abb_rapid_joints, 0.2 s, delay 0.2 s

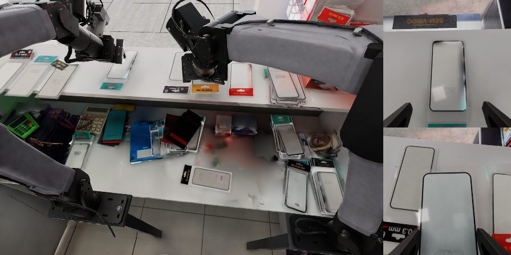R joints 51 116 102 -45 27 36, 374 34 409, 63 7 -78, 12 -99 1, 72. L joints 3 89 71 -34 2 3, 416 335 420, 60 1 -80, 0 -100 -2, 91. Camera -71 0 804, 53 10 -84, 12 -99 -5
T_ROB_R: MoveAbsJ [50.7,116.0,102.0,-45.0,26.6,36.3], vmax, fine, tool0;
T_ROB_R: g_MoveTo 71.8;
T_ROB_L: MoveAbsJ [3.4,89.5,71.2,-34.1,2.1,3.1], vmax, fine, tool0;
T_ROB_L: g_MoveTo 91.1;

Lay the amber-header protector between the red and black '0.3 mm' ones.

T_ROB_R: MoveAbsJ [47.2,122.8,105.7,-44.7,26.6,39.1], vmax, fine, tool0;
T_ROB_R: g_MoveTo 66.5;
T_ROB_L: MoveAbsJ [3.4,89.5,71.2,-34.0,2.1,3.1], vmax, fine, tool0;
T_ROB_L: g_MoveTo 92.0;
